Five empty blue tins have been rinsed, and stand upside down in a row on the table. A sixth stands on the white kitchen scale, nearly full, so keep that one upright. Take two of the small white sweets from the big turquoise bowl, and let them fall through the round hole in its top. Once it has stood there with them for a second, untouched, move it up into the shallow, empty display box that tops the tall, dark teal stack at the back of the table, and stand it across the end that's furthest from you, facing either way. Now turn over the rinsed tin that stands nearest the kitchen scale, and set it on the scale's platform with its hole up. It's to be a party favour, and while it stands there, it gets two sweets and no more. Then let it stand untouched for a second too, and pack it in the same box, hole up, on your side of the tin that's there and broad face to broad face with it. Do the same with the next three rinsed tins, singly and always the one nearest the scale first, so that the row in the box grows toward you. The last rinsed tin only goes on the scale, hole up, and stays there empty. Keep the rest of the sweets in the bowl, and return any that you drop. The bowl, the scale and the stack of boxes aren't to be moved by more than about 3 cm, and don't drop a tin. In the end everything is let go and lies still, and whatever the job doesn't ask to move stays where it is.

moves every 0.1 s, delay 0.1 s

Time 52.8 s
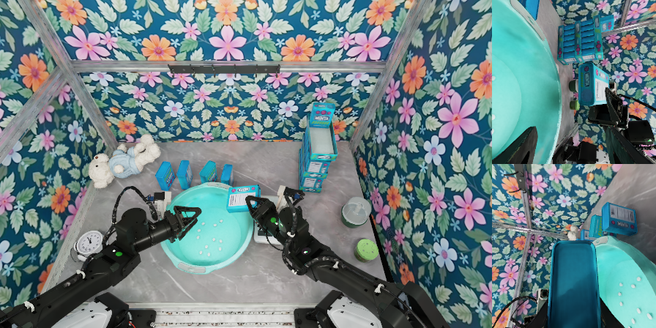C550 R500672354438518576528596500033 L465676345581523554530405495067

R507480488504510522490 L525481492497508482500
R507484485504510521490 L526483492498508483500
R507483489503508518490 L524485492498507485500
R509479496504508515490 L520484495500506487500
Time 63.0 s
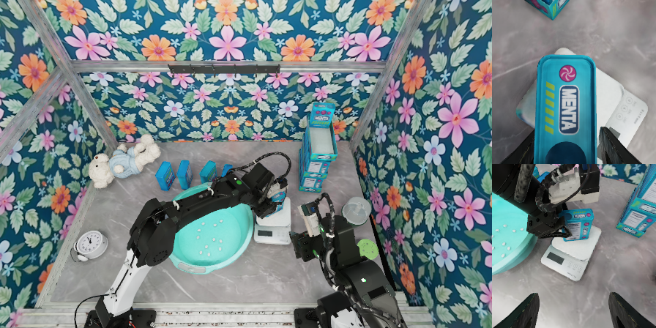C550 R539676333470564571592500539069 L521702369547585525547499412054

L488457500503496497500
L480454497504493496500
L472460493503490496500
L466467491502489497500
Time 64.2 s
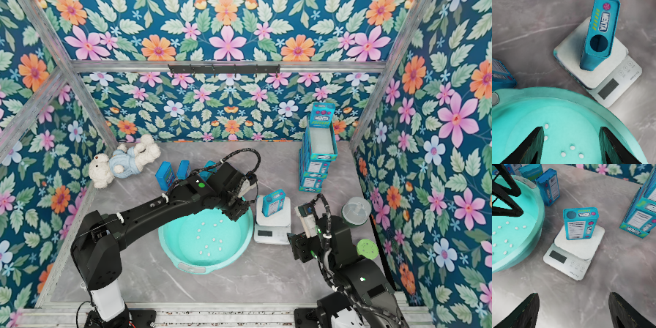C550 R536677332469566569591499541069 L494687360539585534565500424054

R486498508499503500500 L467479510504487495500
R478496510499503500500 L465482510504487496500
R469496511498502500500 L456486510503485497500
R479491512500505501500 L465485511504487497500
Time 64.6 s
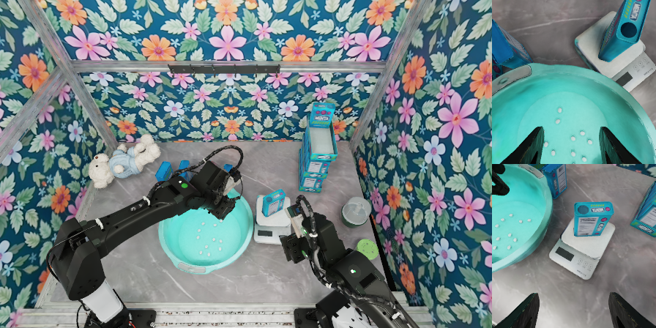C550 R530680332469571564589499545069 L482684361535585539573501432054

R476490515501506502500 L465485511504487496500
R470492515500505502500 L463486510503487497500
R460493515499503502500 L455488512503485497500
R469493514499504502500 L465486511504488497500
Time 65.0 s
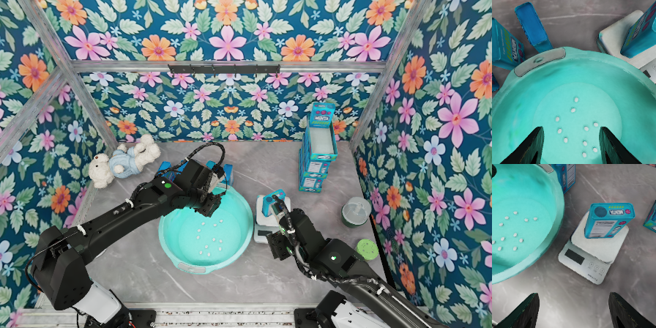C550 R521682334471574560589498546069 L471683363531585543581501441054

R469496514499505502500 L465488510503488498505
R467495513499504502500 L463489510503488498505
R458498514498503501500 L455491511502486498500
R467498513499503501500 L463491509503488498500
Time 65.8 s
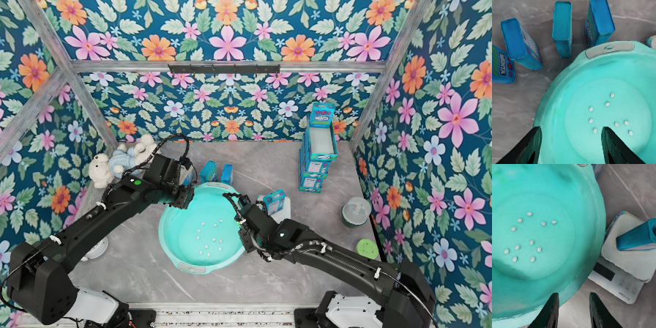C550 R500689339475582551588498547030 L447681369520584551592501461059

R468507510497502501500 L467491510502490499500
R467509509497501500500 L465492511502490499500
R459513510495500500500 L459491513503489499500
R467511507496500500500 L466490512503491499500
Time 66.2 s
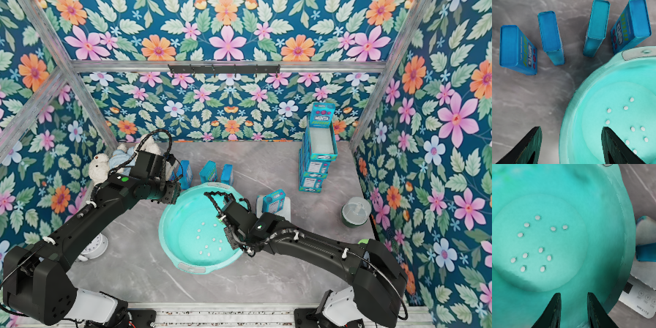C550 R490694342477585547588497548027 L435681372514584552596501473059

R470515506495501500500 L469490512503492499500
R469518505495500500500 L468490514503492498500
R464524505494500500500 L462489518504490498500
R471520503495500500500 L469489518504491499500
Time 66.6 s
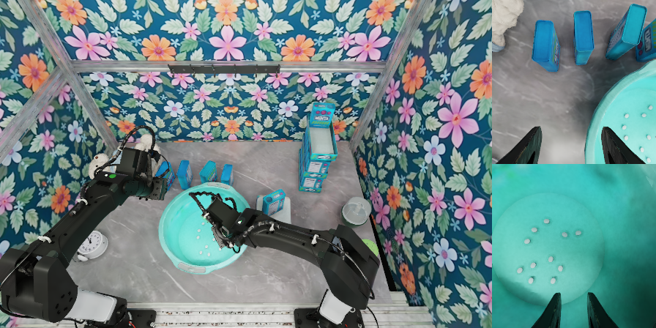C550 R482700344479588543587497549027 L423681375508584553599501484059

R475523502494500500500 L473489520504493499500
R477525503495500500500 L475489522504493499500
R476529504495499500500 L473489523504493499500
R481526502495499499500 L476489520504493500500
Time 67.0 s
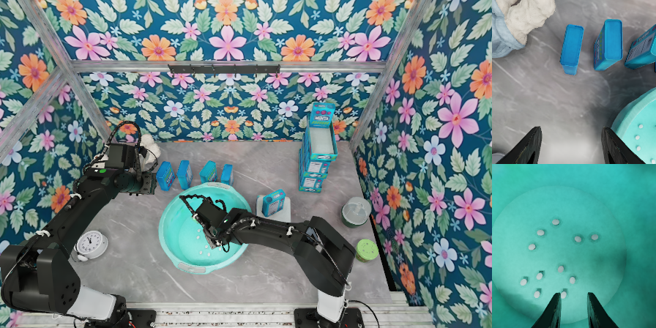C550 R475709345480591538587498550027 L414681379503584554600501493059

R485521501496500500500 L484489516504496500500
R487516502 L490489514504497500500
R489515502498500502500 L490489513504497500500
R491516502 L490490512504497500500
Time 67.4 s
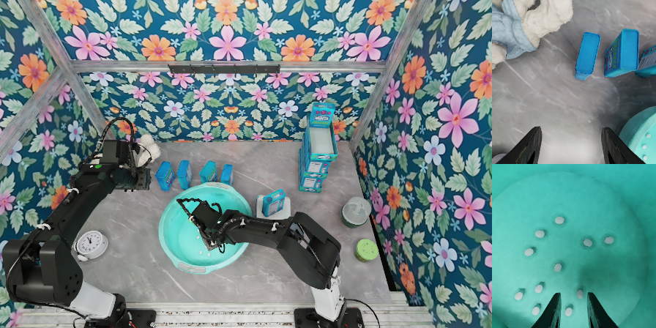C550 R472716346481592534586499551027 L409680382501584554600501498059

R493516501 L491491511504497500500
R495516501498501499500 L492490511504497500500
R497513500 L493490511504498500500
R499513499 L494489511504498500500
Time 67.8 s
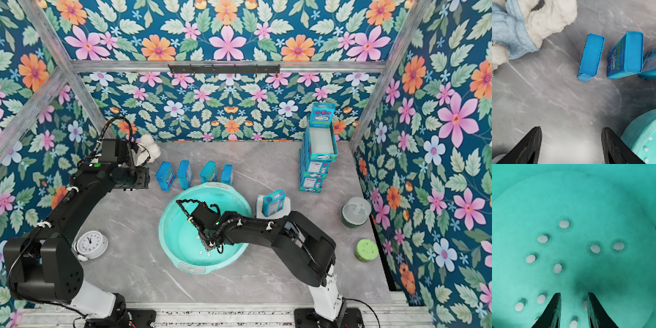C550 R471719346480592534586500551027 L408681383500584554600501499059

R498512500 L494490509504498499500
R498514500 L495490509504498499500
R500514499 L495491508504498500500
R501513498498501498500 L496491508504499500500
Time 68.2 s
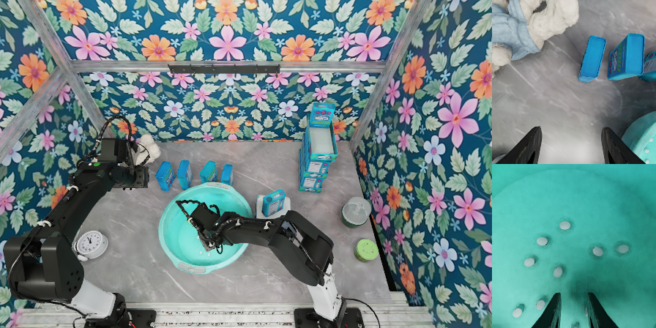C550 R470720347479592534586500551027 L408680384500584554600501500059

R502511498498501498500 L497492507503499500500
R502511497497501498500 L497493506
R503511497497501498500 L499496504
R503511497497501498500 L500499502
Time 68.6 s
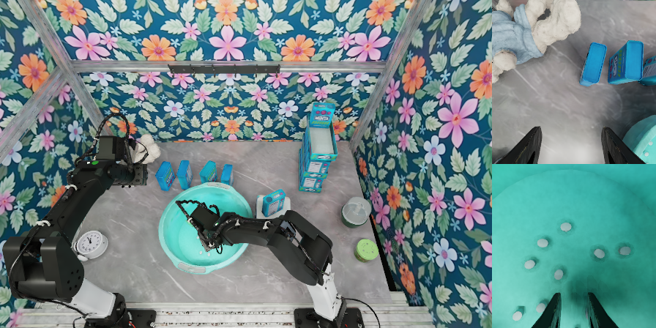C550 R470721347479592534586501551027 L407678385499583556600501500059

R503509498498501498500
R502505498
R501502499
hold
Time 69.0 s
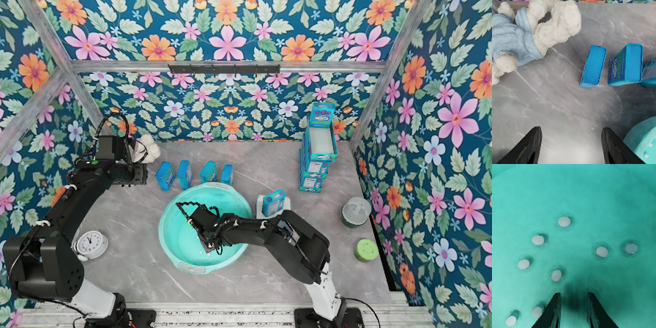C550 R470723346481592533586500551027 L407678386499582557600501501059

hold
R501497499
R501495499
R497490500
R492485501500499500500
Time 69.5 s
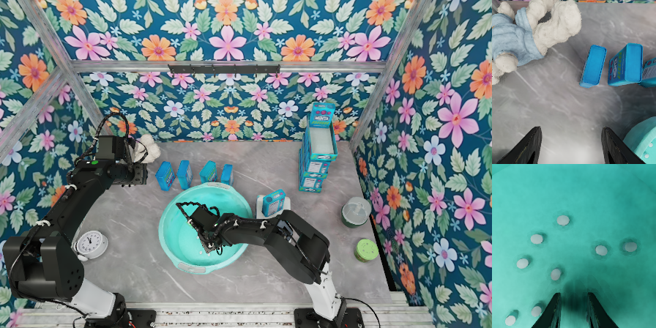C550 R470723346481593532586500550027 L407678386499582557600501501059

R485485505
R481488507
R484494504
R489501501
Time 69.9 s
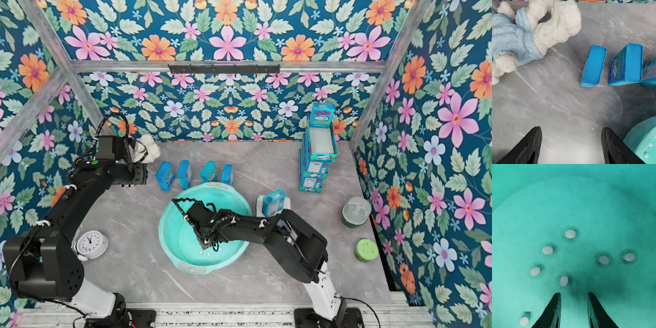C550 R467720348480592533586501550027 L407678386499582557600501501059

R491502500
R490502502500498500500
R489500503
R490500502
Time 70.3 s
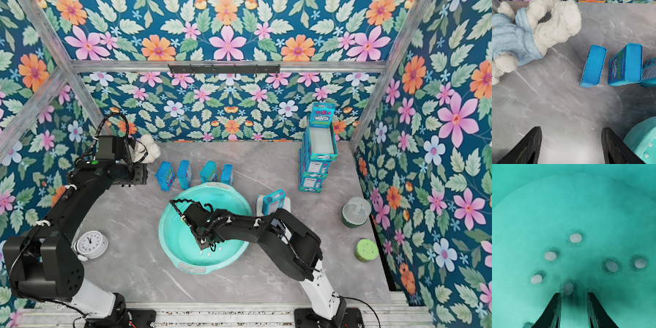C550 R465723348482593531586500551027 L407678386499582557600501501059

R492501502
R493499501
R493498501
R493498501
R493498501
R493498501
R493498501
R493498501
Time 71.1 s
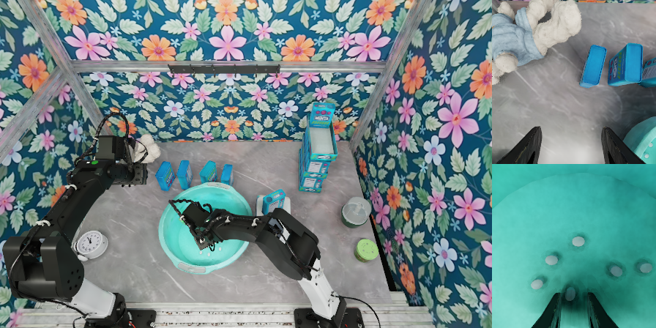C550 R465724349482593531586500551027 L407678386499582557600501501059

R495499501
R497498500
R499499500
R499499500
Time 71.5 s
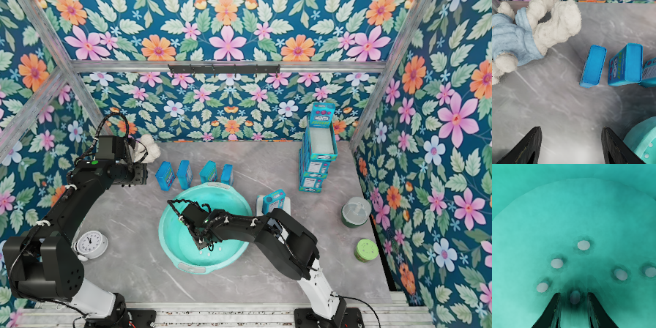C550 R463724349481593532586500551027 L407678386499582557600501501059

R499499501
R500499501
hold
R500499501500500500479
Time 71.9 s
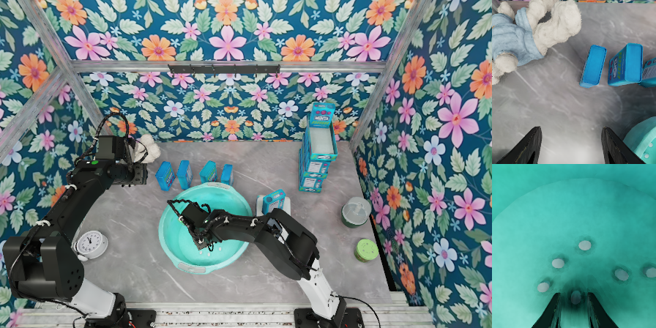C550 R463724349481593532585500552027 L407678386499582557600501501059

R500499501500501500479
R500499501500501500491
hold
R502495500501501500500
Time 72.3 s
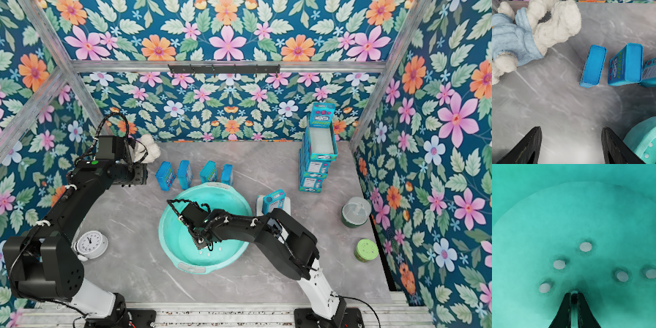C550 R463723349480593532585500552007 L407678386499582557600501501059

R503491500
R510478503503502501500
R517465507504503502500
R528447511506504503500
R538435514508504504500
R549433518508505503500
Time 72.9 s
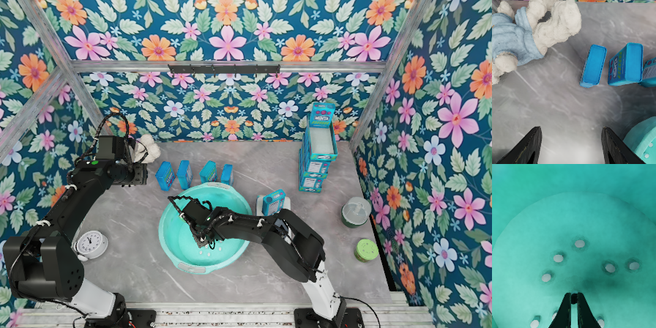C550 R465715350478591534586502551007 L407678386499582557600501501059

R556438519508504502500
R560447517507504500500
R562454515507503499500
R563458514506502499500
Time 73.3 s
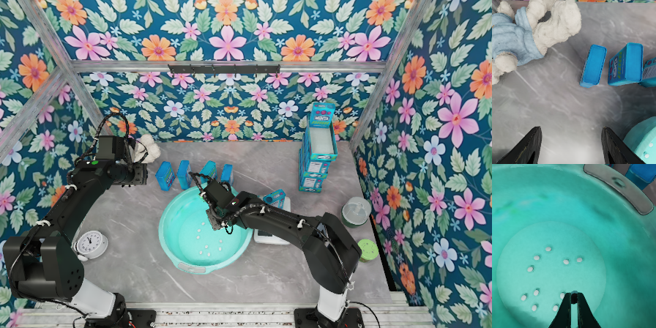C550 R479695357475587543588503547007 L407678386499582557600501501059

R564460514506501500500
R558469512505500500500
R552477508504499500500
R545483506503499500500
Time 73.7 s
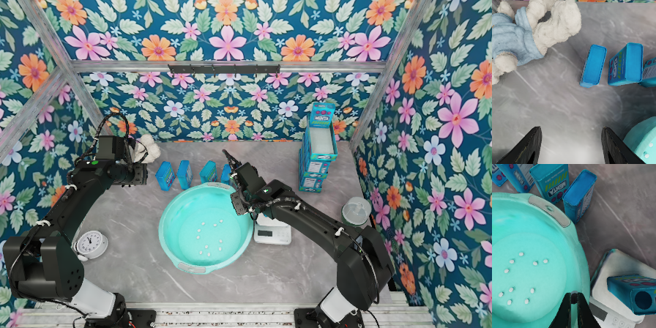C550 R498683364476583551591500542007 L407678386499582557600501501059

R530491500
R529496501502498501500
R529500502503498501500
R532501504503499502500
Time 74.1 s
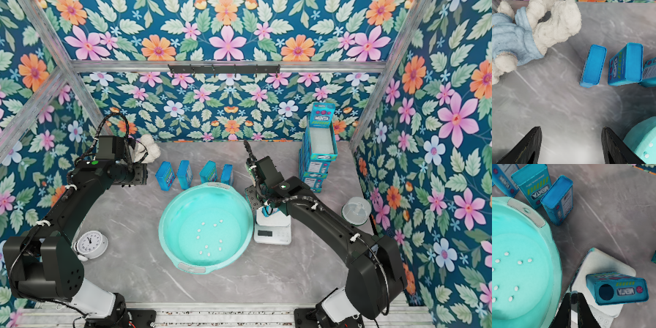C550 R508681367476582552591499542007 L407678386499582557600501501059

R524495506505499503500
R515496505506498503500
R509499503505498503500
R510502502505498503500
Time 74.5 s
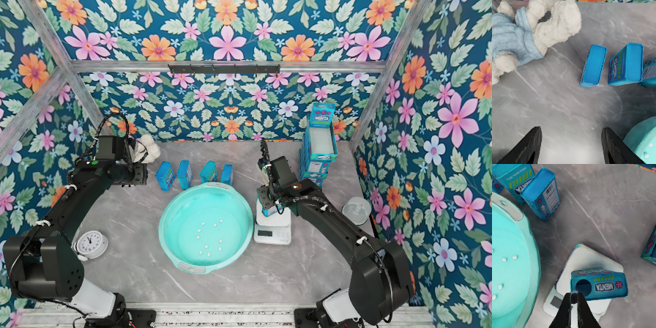C550 R516683369477582553591499541007 L407678386499582557600501501059

R509501503504499503500
R509499503505499503500
R505495502505499503500
R504497501504500503500
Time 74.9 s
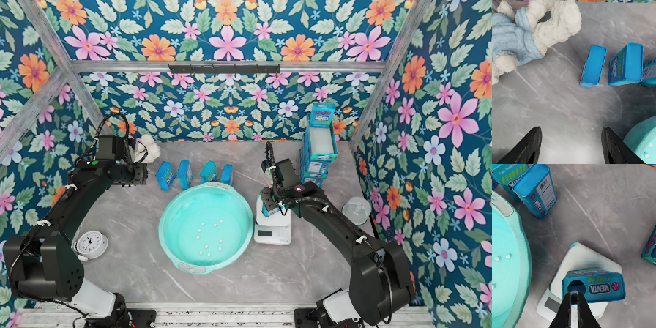C550 R519686369476581553591499542007 L407678386499582557600501501059

R502498500504500503500
R503500500504500502500
R503500500504500502500
R503497500504500502500
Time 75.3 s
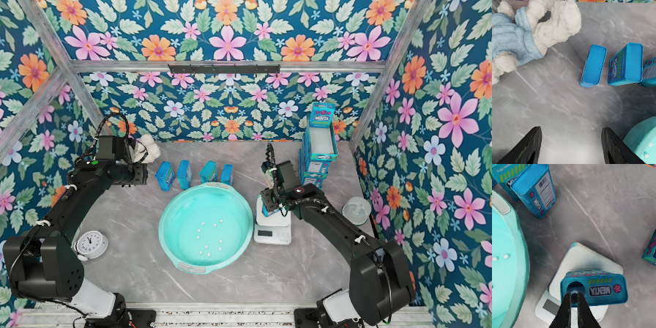C550 R519688369476581553591499542007 L407678386499582557600501501059

R503494500504500502500
R503493500503500502500
R503494500503501502500
R503494499503501502500
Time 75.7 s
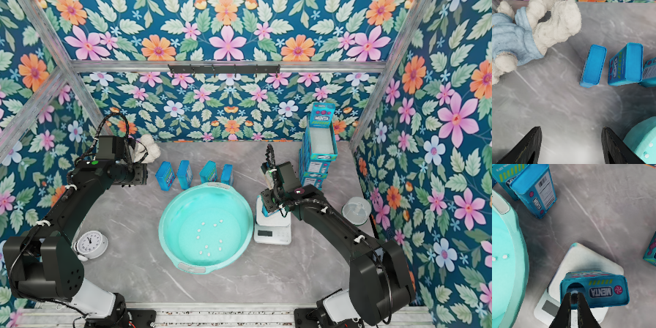C550 R519688370476581554591499542007 L407678386499582557600501501059

R503494499503501502500
R502495500
R501497501
hold
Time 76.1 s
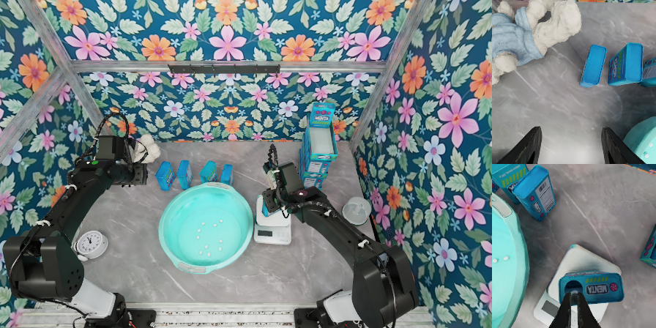C550 R520686369475579556591499542007 L407678386499582557600501501059

hold
hold
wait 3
R500501500499500500515
R500501500499500500515
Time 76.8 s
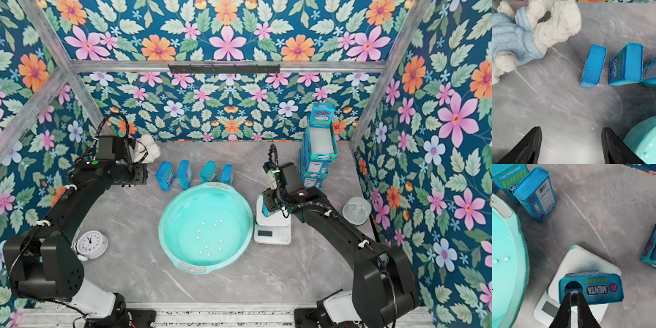C550 R519686369474579556591500542009 L407678386499583557600501501059

R500501500499500500511
hold
R496497499499498499500
R491494497499496499500
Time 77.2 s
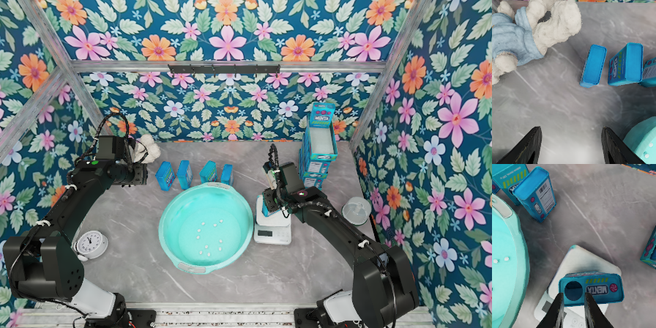C550 R519686369474579556591500542021 L407678386499583557600501501059

R478491495497491497500
R466488493496487496500
R455494491496484495500
R454505487494483494500
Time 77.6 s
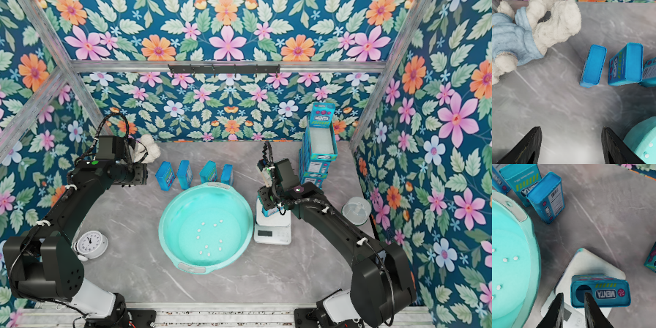C550 R513683369471579554588499548021 L407678386499583557600501501059

R458512486493484493500
R459516487494485493500
R459517489495485494500
R458518489495485494500
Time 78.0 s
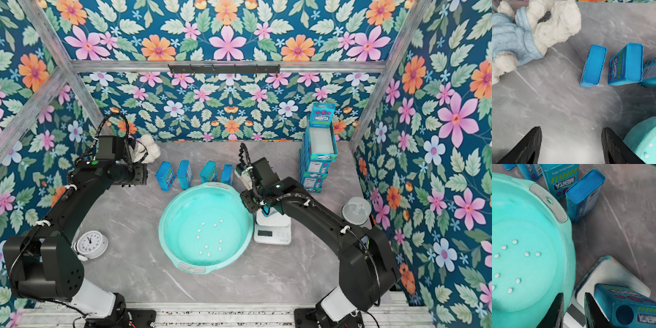C550 R500686366467583544579498561021 L407678386499583556600501501059

R470513492497489495500
R471515493497488496500
R470518492497487496500
R462523492496485495500
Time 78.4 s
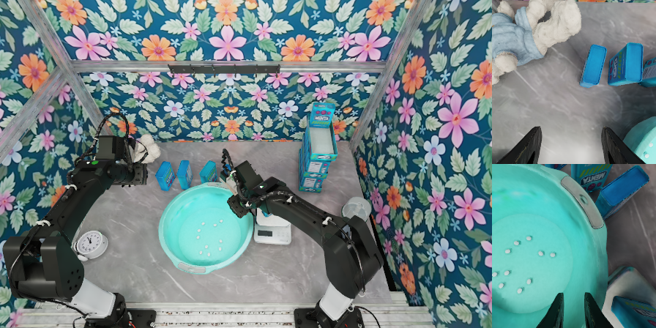C550 R490691364466586537572498570021 L407678386499583556600501501059

R470519492497488496500
R472522492497487496500
R473525493497486496500
R467530494497484496500
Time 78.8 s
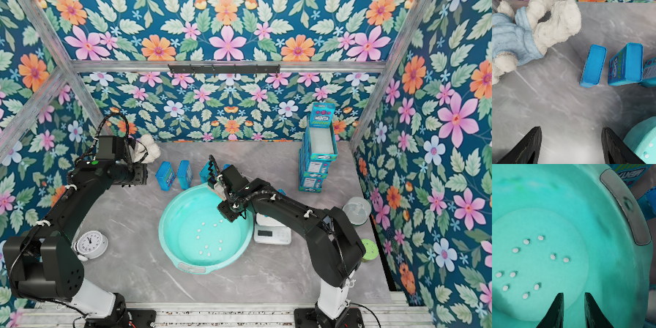C550 R482698362466589530563498577021 L407678386499583556600501501059

R468538493497484496500
R473538493497485496500
R478533495498486498500
R481522498499489499500
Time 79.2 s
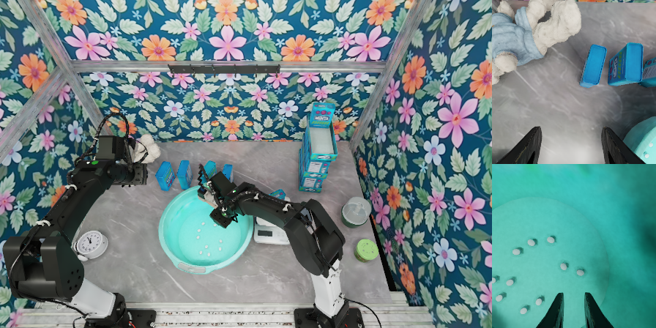C550 R475710360467592521553499585021 L407678386499583556600501501059

R484518498500491500500
R485515498500492500500
R487516497500493500500
R489517497500494500500
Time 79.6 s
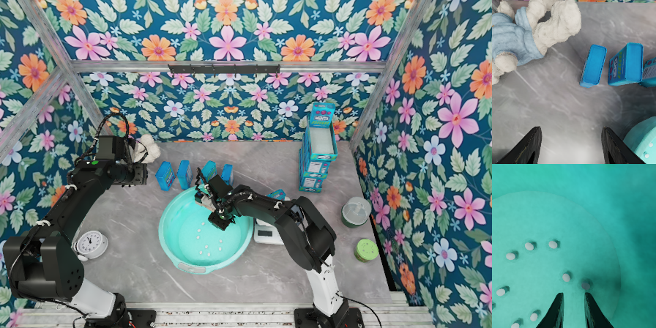C550 R473716360467592518548500588021 L407678386499583556600501501059

R490516496500494500500
R491515496499495499500
R493514494499495499500
R495516493498496498500
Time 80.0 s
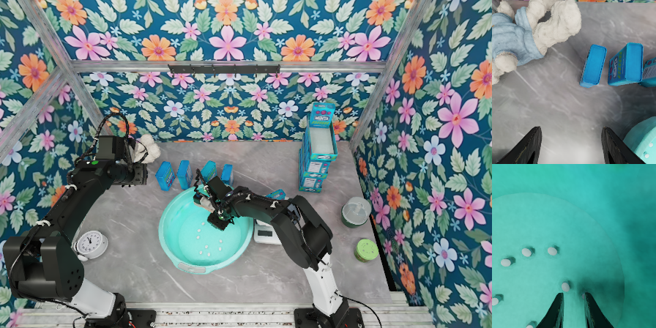C550 R471718361465592518546499589021 L407678386499583556600501501059

R495515493499496499500
R495517493499496499500
R496516492498496498500
R497515491498497498500
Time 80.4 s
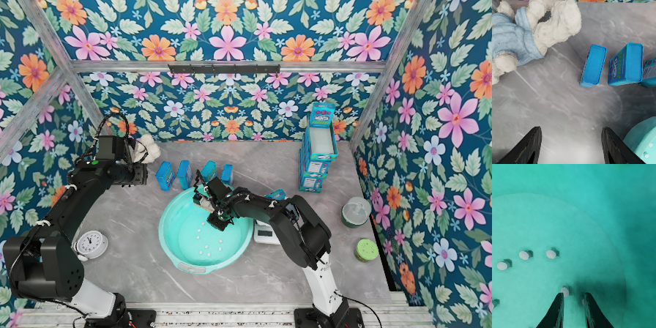C550 R470719362465592519545499589021 L407678386499583556600501501059

R497513491498497498500
R497512491498497498500
R498512491498497498500
R498512491497497497500
